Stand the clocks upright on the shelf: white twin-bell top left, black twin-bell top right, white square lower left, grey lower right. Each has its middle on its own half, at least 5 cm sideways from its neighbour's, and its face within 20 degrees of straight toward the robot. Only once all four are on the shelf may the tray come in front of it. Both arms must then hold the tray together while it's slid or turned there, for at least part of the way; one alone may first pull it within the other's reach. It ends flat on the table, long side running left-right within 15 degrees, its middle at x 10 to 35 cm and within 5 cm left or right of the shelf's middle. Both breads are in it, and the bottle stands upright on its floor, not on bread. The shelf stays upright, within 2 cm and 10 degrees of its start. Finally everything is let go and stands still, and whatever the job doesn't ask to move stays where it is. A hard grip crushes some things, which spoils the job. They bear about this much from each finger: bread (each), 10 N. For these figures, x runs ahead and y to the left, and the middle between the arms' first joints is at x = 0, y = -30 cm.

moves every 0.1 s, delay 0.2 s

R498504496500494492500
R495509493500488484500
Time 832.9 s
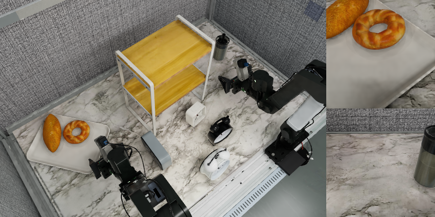C558 R567738448446523581583497556093 L439746357437545563574512566093

R493513485501478474492
R492516480502471468492
R493519471502463465492
R494524463501458464500
R498526455500454465500
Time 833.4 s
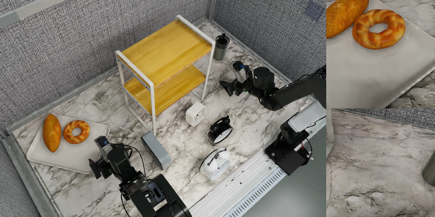C558 R566740444439535571568478570084 L439746357437545563574512566093

R500525449500451468500
R504521442499448473500
R506517436498445478500
R508511428494444486500
R509505420490444493500
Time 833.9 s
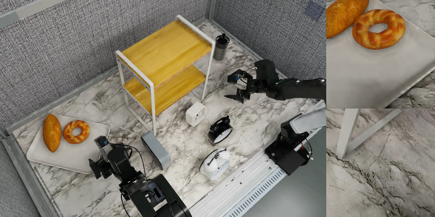C558 R566746431429560537512459590082 L439746357437545563574512566093

R508499413478450504500
R506494407467456511500
R503484415460468516500
R500473426459478519500
R498466446463489519500
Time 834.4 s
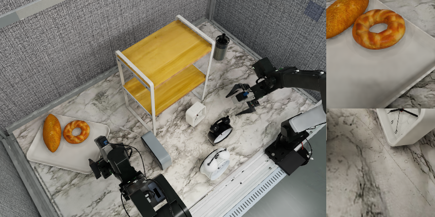C558 R568749406427565481455474586082 L439746357437545563574512566093

R497464461467495517500
R497470476476499512500
R497476486484501508500
R498481492489502505500
R499485494491502504500
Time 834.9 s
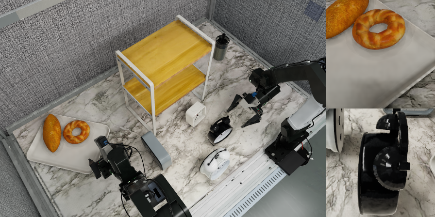C558 R568744390423542451444495583082 L439746357437545563574512566093

R499487495492502503500
R499488495492501502500
R500490496493501501500
R500493497495501500500
R501497497496501500500
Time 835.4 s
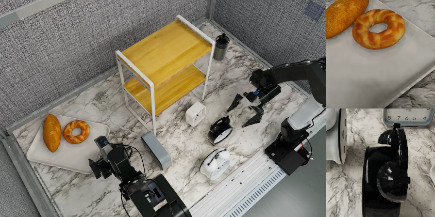C558 R567741389422536450445497583082 L439746357437545563574512566093

hold
hold
hold
hold
hold
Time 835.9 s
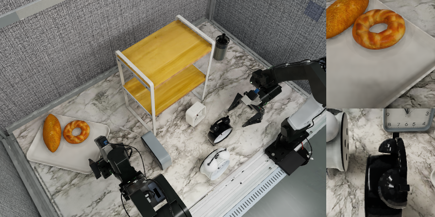C558 R567739388421534449446500584082 L439746357437545563574512566093

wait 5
R493511497501500499500
R486521494501499498500
R479525492
R473523494504500500500
R470516497504502502500
R469509500505503504500
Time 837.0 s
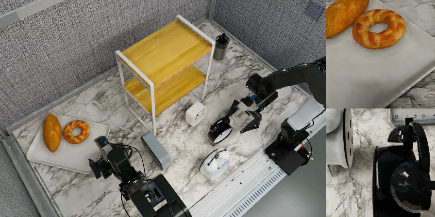C558 R565746384423535446444504583082 L439746357437545563574512566093

R472502504504503505500
R475498507505504505500
R480496509505504504500
R485496507505503503500
R489496507505502503500
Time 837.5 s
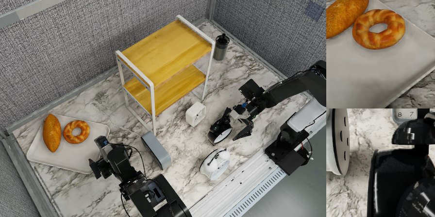C558 R558751379423534446444505583082 L439746357437545563574512566093

R492497506504501502500
R494498505504501502500
R495498504504501501500
R495498504504501501460
R496499503504500501460
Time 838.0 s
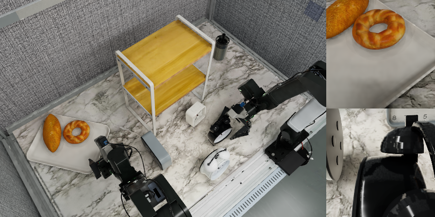C558 R556750380422533448446504584082 L439746357437545563574512566093

R497499502503500501460
R498499501502500501460
R498498501501500501460
R499499501501500501460
R499499501501500501460
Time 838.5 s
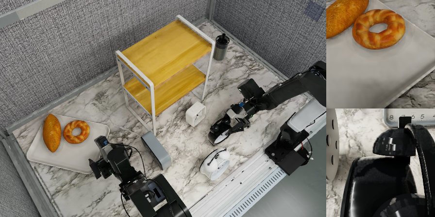C558 R555750381421534449446501584040 L439746357437545563574512566093

R499489501
R498479502
R493455505498498505490
R488435508496497508490
R485420510493495511490
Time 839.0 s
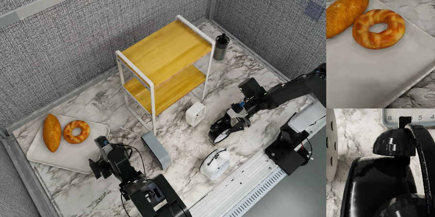C558 R555747382421536451447499585040 L439746357437545563574512566093

R486412507489493513490
R488411507487493511490
R489410509486493510490
R490408511486495507490
R490408512486496504490
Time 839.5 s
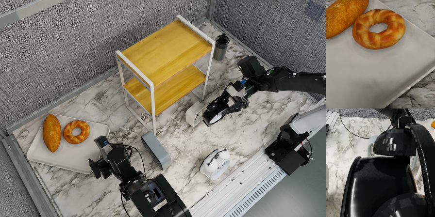C558 R547718388418525448444491583040 L439746357437545563574512566093

R490411513486498500490
R489415515486500497490
R488418518488504494490
R487420521490506492490
R480431531493511490490
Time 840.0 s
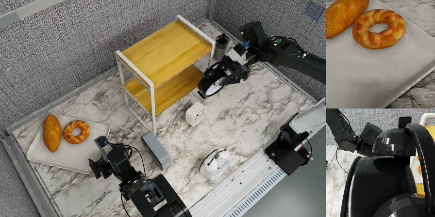C558 R540682395417517447445493583040 L439746357437545563574512566093

R474444540495515488490
R470469546497518485490
R468486549499519484490
R474501542500517486490
R479507536500515488490
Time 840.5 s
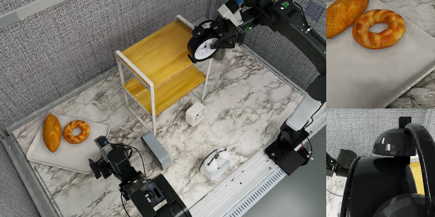C558 R530655409412523459457496590040 L439746357437545563574512566093

R489508520500509491490
R495502510501505496490
R499500503
R500497501
R499496500
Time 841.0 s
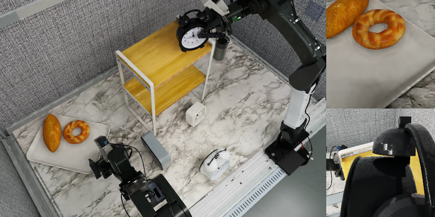C558 R523657420410535472470501596040 L439746357437545563574512566093

R499495499
R499495500
R499495500
R500495500
R500496500
R499498500
hold
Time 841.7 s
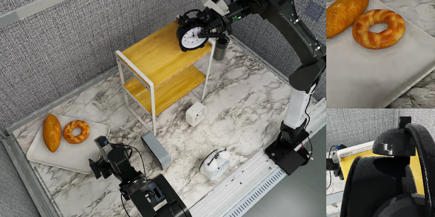C558 R523657420410535473471501596040 L439746357437545563574512566093

hold
hold
hold
hold
hold
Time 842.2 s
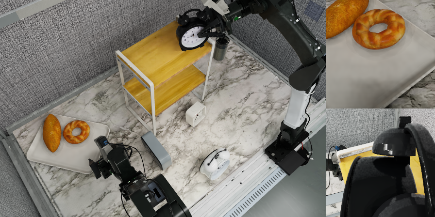C558 R523656421410534473471500596040 L439746357437545563574512566093

hold
R496512503500495500490
R492523507500490500490
R490531508500488500490
R490535508500488499490
R496527502500492499490
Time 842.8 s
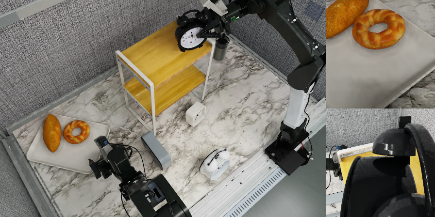C558 R521658421411534469467499594040 L439746357437545563574512566093

R501517498500494500490
R504509497499496501490
R504504497499497501490
R504501497
R505501498
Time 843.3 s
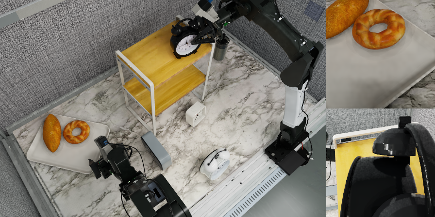C558 R518667423414535462460499591040 L439746357437545563574512566093

R505501498
R505501497
R504502498
R504501499
R504501499
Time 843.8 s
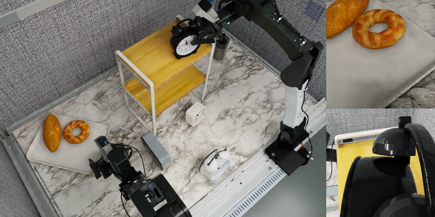C558 R518667423414534461458498591040 L439746357437545563574512566093

R503501499
R502502499
R501501500
hold
hold
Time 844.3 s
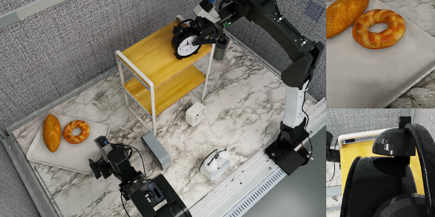C558 R519667422415533460457499590040 L439746357437545563574512566093

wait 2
R500501501501501500540 L508494502500500496500
R500501501501501500540 L516489503499501492500
R500501501501501500540 L530478504499501487500
R499501502501501500515 L537467504500501484500
R512498509500502499511 L546466499497501479494
R525493516500504499500 L552473492493500476494
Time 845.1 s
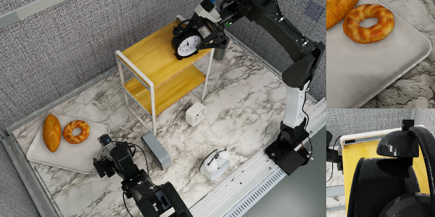C558 R520666421415533460457499590085 L445742358442550564577507564093

R543483519499509499500 L561484485487500472500
R553477516498512500500 L568491481482501470500
R550469496497512503500 L574499475475502471500
R544459478499510508500 L578504471470504472500
R529459468500505511500 L575510467467504476500
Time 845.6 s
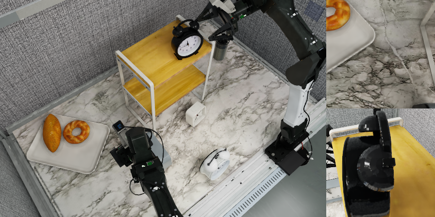C558 R533662430410535473470498595092 L467728360462566565581490558087

R516461471500501514500 L567514465466503479500
R504477487499499510500 L554515464469501485500
R497492501497498505500 L543509466473500489500
R494499508496498502500 L525504474482498493500
R494503508496499501500 L511500482489497496500
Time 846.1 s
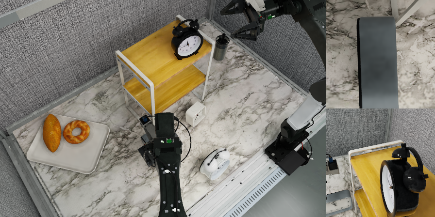C558 R545647419405524481478491597092 L494729354486591540584489553087

R495502506497499501500 L503499487494497498500
R496501504 L501497491496498499500
R497502503 L501496495497498499500
R497503503 L501495496
R498503503 L501496497
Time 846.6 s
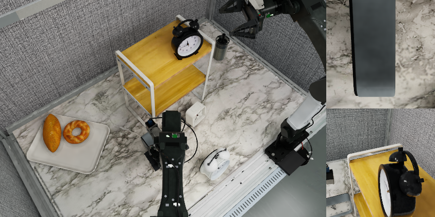C558 R544647420405522480477493597092 L498730349490595529583492555087

R499502501 L500499498
L500500498
hold
hold
hold
